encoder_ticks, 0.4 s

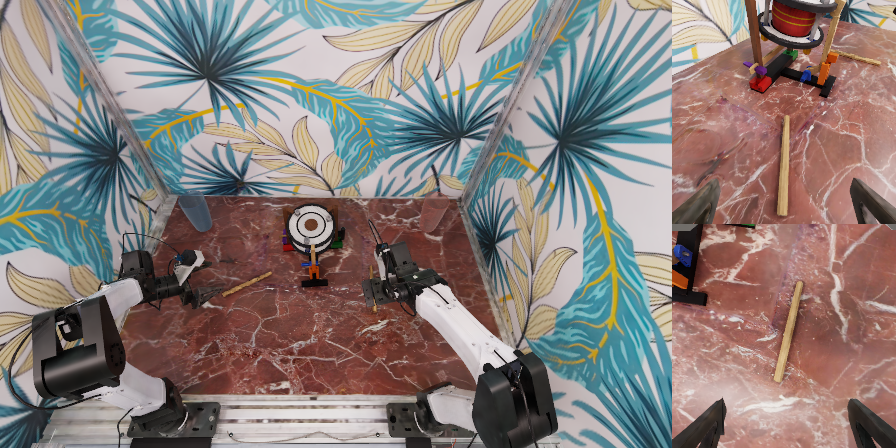R joints 20 73 51 -40 3 5, 292 -209 130, 44 11 -89, 25 -97 0, 93. L joints 20 90 44 -19 63 63, 331 269 122, 49 -77 -42, -84 -54 1, 92. Camera -110 -60 911, 63 -2 -78, 0 -100 2
2273,2882,2631,1592,2084,2101,93,2281,3075,2548,1833,2768,2760,92

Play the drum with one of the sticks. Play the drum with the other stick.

2272,2875,2630,1600,2084,2103,93,2280,3076,2555,1829,2768,2764,94
